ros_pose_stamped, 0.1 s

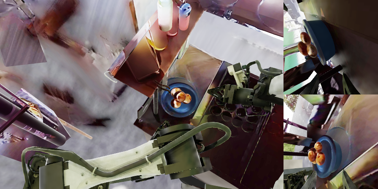R 384 -157 95, 24 85 -47, 34 -53 -78, 41. L 231 8 53, 87 -9 -49, -44 32 -84, 39. Camera 53 -1 827, 36 14 -92, 17 -98 -9
right_pose: {position: {x: 0.3839, y: -0.1574, z: 0.0946}, orientation: {x: -0.854, y: -0.090, z: -0.192, w: 0.475}}
right_gripper: {position: 0.0412}
left_pose: {position: {x: 0.2310, y: 0.0079, z: 0.0535}, orientation: {x: -0.486, y: 0.714, z: -0.325, w: 0.386}}
left_gripper: {position: 0.0388}

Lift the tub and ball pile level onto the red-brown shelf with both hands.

right_pose: {position: {x: 0.3734, y: -0.1550, z: 0.0857}, orientation: {x: -0.846, y: -0.086, z: -0.183, w: 0.493}}
right_gripper: {position: 0.0411}
left_pose: {position: {x: 0.2359, y: 0.0077, z: 0.0515}, orientation: {x: -0.493, y: 0.706, z: -0.327, w: 0.390}}
left_gripper: {position: 0.0378}
